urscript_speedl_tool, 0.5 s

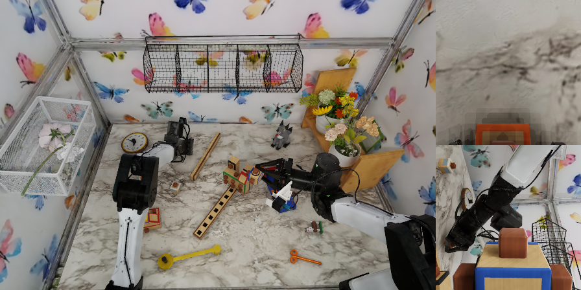R 124 638 445, -95 6 32, -4 -100 8, 31. L -144 847 727, 12 70 70, 99 -1 -16, 53. Camera 867, 0 76 65, 100 0 0

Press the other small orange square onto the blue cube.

speedl(in_tool([0.000, 0.000, 0.000, 0.00, 0.00, 0.00]), a=5) # right
rq_move(214) # right
speedl(in_tool([-0.001, 0.002, -0.001, -0.01, 0.00, 0.01]), a=5) # left
rq_move(214) # left
